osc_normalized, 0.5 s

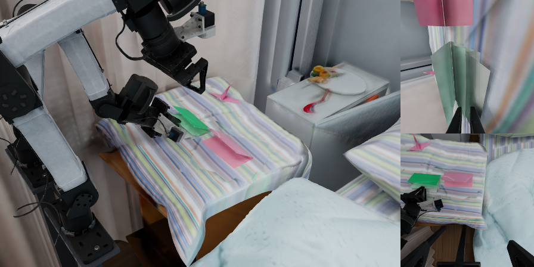R 270 -183 310, 46 1 -89, 1 -100 -1, 95. L 391 31 26, 83 -4 -55, -55 3 -84, 12. Camera -158 -761 716, 50 62 -61, 78 -63 0

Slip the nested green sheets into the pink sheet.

[0.000, 0.000, 0.000, 0.000, 0.000, 0.000, -1.00, -0.050, 0.012, 0.072, -0.004, 0.000, -0.061, 0.75]
